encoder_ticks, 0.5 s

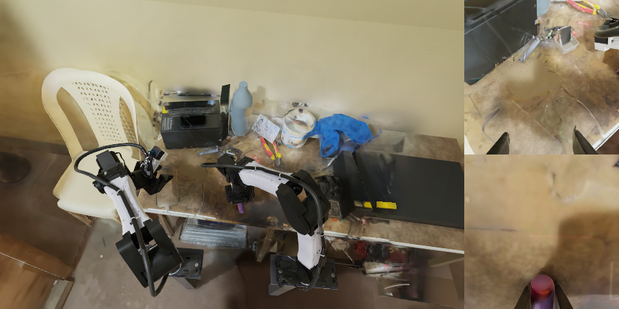R joints 45 111 73 -53 1 29, 240 11 14, 0 -2 -100, 28 -96 2, 18. L joints 39 70 54 -59 50 70, 259 273 173, 61 -49 -62, -62 -78 2, 52. Camera -150 32 970, 53 2 -85, 7 -100 2
2564,3310,2877,1442,2063,2380,18,2489,2846,2659,1375,2618,2844,52

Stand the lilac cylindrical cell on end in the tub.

2599,3223,2881,1464,2151,2444,14,2489,2846,2659,1375,2618,2844,52
